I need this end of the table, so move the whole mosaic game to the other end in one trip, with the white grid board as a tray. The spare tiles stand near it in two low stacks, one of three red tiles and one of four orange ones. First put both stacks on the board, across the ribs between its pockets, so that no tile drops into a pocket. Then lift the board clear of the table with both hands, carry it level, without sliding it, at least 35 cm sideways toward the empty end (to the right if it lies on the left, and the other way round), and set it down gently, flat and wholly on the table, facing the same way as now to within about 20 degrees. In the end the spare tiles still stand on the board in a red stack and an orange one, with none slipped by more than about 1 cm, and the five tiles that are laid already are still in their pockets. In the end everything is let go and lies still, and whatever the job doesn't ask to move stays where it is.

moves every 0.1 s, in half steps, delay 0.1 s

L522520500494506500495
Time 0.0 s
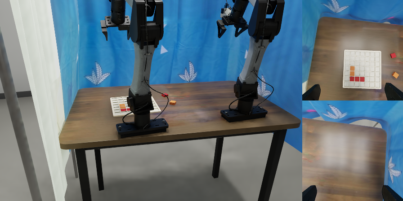C523 R595544551489589545596498527092 L462541519488586549597499526092

L546540501488514501495
L580568502482524503489
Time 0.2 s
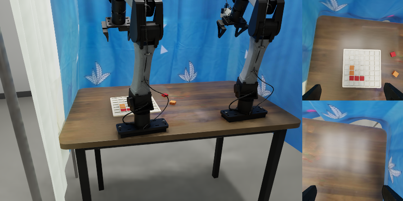C523 R595544551489589545596498527092 L468547519492590544598499519085

L600580499479530507491
L613588496477532506487
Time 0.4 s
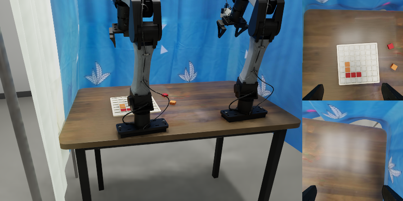C523 R595544551489589545596498527092 L478556519497593537600501507077

L615592496475532508491
L612596498475530508487
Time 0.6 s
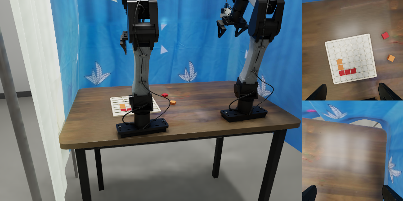C523 R595544551489589545596498527092 L486562519499595531600502497071

L612600502473530508491
L612608504471530506487
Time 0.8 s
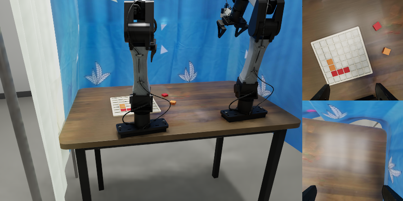C523 R595544551489589545596498527092 L497570519500597524599503485062

L612612504471530506491
L608614502471530506493
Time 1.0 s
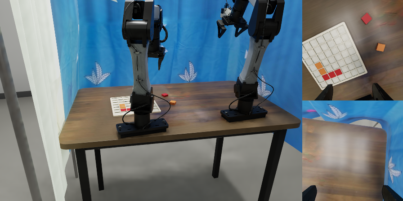C523 R595544551489589545596498527092 L507580519501599515597503474053

L604618499470532506500
L586616498476524504500
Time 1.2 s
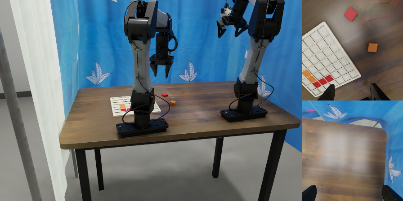C523 R595544551489589545596498527092 L518593519499600505592503462051

L572614497482518501500
L544596495490510497500
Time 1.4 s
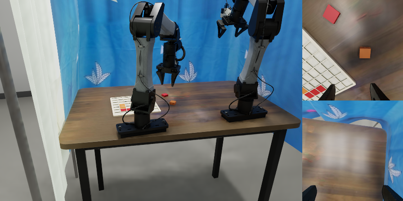C523 R595544551489589545596498527092 L523603520498600501590503457051

L527586494492504497500
L513562493
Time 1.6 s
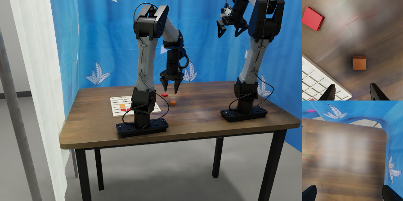C523 R595544551489589545596498527092 L524609520498600500590502456051

L511548493
L510526495
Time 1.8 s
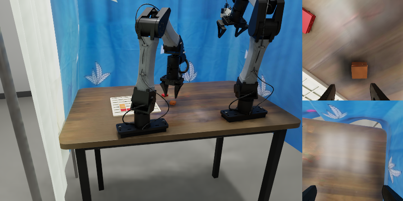C523 R595544551489589545596498527092 L524614519497600499590502456051

L510512495
L510506497
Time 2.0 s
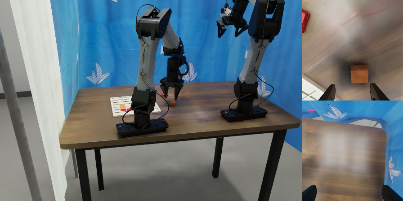C523 R595544551489589545596498527092 L524614519497600499590502456051

L510504499
L510504499
L510504499
L508504499
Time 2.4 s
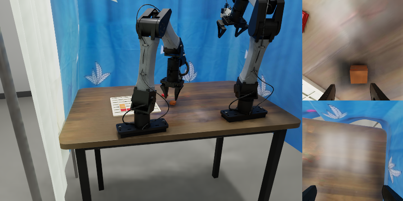C523 R595544551489589545596498527092 L525614519498600499590501456051

L504502498
hold
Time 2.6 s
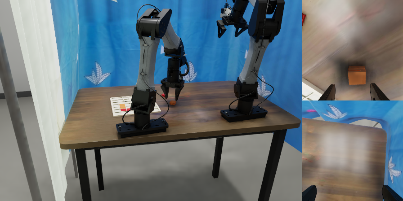C523 R595544551489589545596498527092 L525615519499600498590501456051

hold
hold
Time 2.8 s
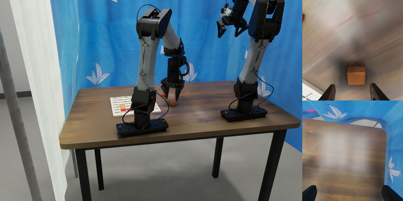C523 R595544551489589545596498527092 L525615519499600498590500456051

L504506498500496500500
L508512497500494500500
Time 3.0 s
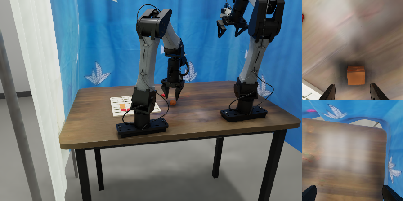C523 R595544551489589545596498527092 L526615519499600499590500457050

L506522496
L502528496
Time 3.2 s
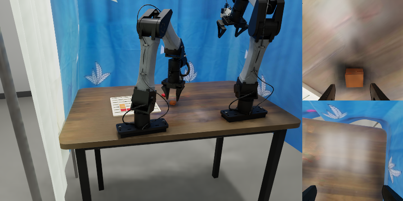C523 R595544551489589545596498527092 L527616519499600499591500458050

L498526498
L498522496
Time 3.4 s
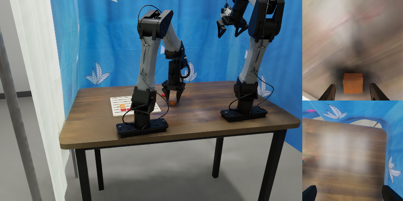C523 R595544551489589545596498527092 L527619519499600498591500458050

L498516498
L498512498
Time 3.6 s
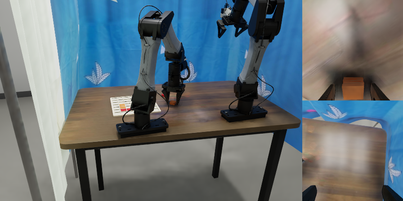C523 R595544551489589545596498527092 L527620519499600498591500459050

L498510498
L498510498
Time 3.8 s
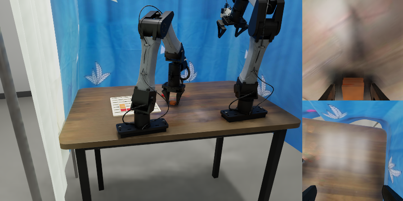C523 R595544551489589545596498527092 L527620519499600498591500459050

L498510498
L498510498
L498510498
L498510498
L498510498
L498510498
L498510498500500502467
L498506498500500502467
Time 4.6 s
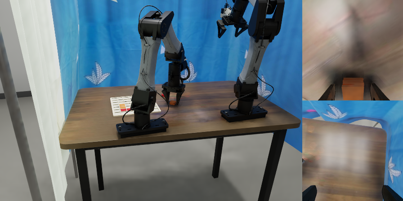C523 R595544551489589545596498527092 L527620519500600499591499459032

L494506496498500502485
L492506493498500504493
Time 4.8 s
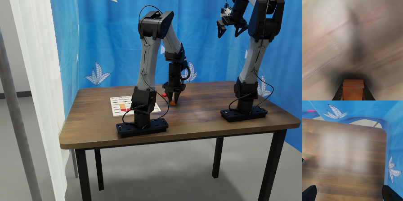C523 R595544551489589545596498527092 L527620519500600500591499459025

L492506493498500504493
L492508493498500504493
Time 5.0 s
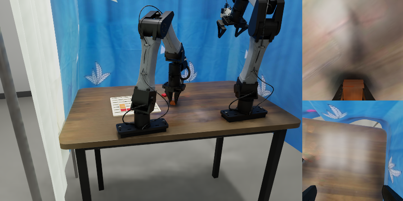C523 R595544551489589545596498527092 L527620519500600500591499459025

L492506493
L492506493
L492506493
L492504493
L500500500500500500490
hold
L500500500500500500504
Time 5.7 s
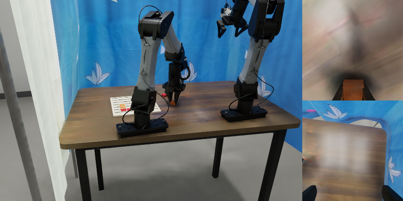C523 R595544551489589545596498527092 L527620519500600500591499459025

hold
L500500500500500500490
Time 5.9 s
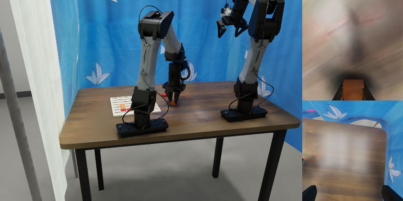C523 R595544551489589545596498527092 L527620519500600500591499459025

hold
L498500500500500500504
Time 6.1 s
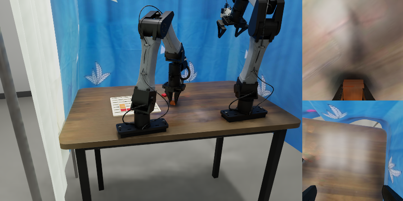C523 R595544551489589545596498527092 L527620519500600500591499459025

hold
L503454508504500498490
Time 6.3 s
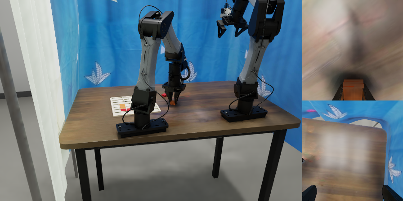C523 R595544551489589545596498527092 L527620519500600500591499459025

L509408519508500495490
L473398534513484493504
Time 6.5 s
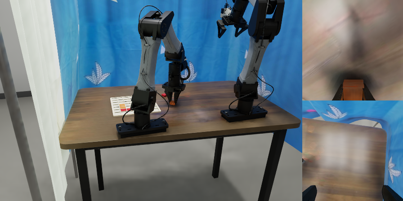C523 R595544551489589545596498527092 L526618516497600494591500459025

L442400556521466491500
L394436551512446495490
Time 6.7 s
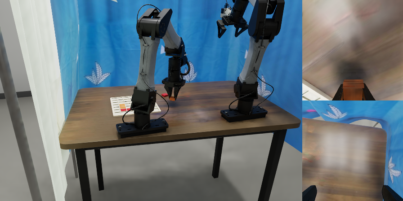C523 R595544551489589545596498527092 L524611520501600499593499464025

L366468545506432498490
L359478540504428500504
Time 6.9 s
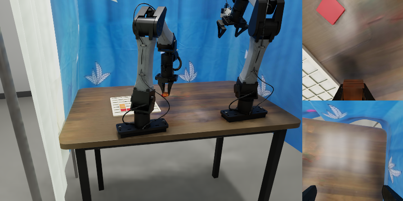C523 R595544551489589545596498527092 L509609524501600499599499487024

L359480530502428502500
L378492527504444502490
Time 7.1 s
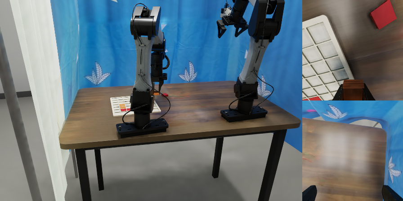C523 R595544551489589545596498527092 L501609525501600498600499502025

L396506531506458502490
L434528525506478502504
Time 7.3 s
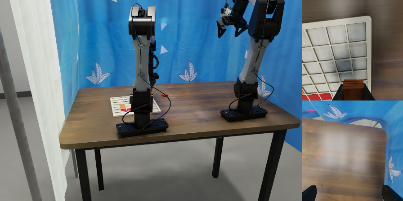C523 R595544551489589545596498527092 L492610527501600499599499516024

L463544517502490502500
L482540503500498502490
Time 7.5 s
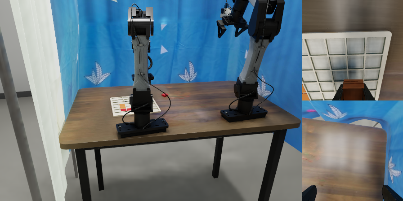C523 R595544551489589545596498527092 L489614529501600501598499520024

L486532495
L486516497498498502504
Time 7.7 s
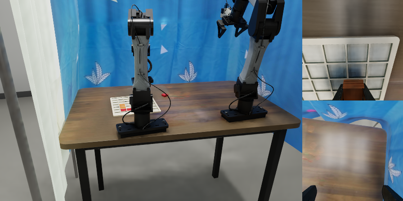C523 R595544551489589545596498527092 L489617529501600500598499520024

L488506499
L488500499
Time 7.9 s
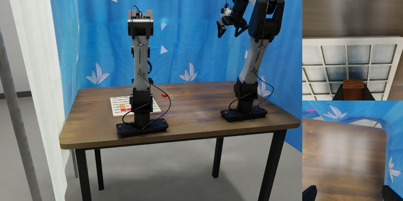C523 R595544551489589545596498527092 L489617529501600499598499520024

L488498501502498502490
L488498501
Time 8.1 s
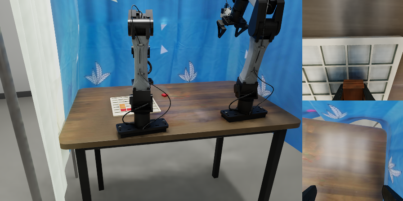C523 R595544551489589545596498527092 L488618529501600499598499520024

L488498501500498502504
L488498501
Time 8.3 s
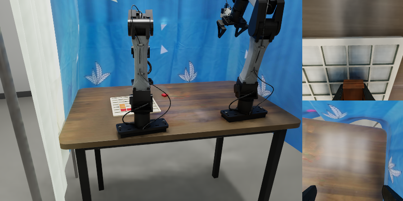C523 R595544551489589545596498527092 L488618529501600499598499521024

L492498501
L496498502502502502490
